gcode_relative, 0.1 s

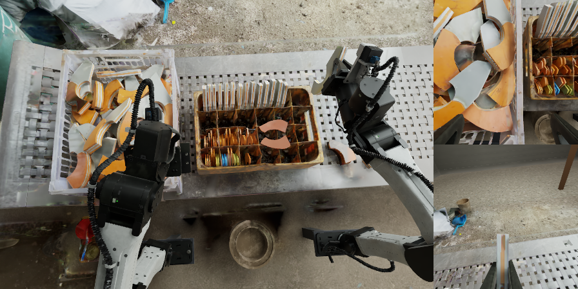R 493 -214 321, 97 -7 -24, -9 -99 -9, 12. L 276 254 311, 48 1 -87, 0 -100 -1, 94. Camera 139 141 914, 24 -3 -97, -5 -100 2

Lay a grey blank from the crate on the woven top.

T1 G91 G1 X-10.6 Y-28.2 Z-6.4 A3.4 B2.9 C-0.8 S0.0
